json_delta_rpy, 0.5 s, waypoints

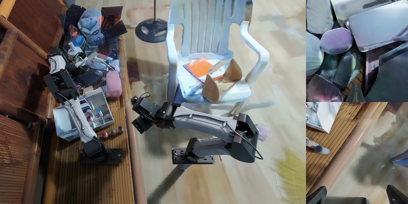R 151 18 141, 38 36 -85, 70 -71 1, 91. L 532 433 35, 46 -27 -85, -60 -80 -7, 0. Camera -170 -28 856, 50 0 -87, 0 -100 0

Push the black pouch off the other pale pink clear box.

{"right": {"position": {"x": 0.0, "y": -0.2, "z": -0.3}, "rotation": {"roll": -0.1, "pitch": 0.0, "yaw": 0.0}, "grip": 1.00}, "left": {"position": {"x": 4.6, "y": 1.1, "z": 0.8}, "rotation": {"roll": -0.1, "pitch": -1.6, "yaw": 0.0}}}
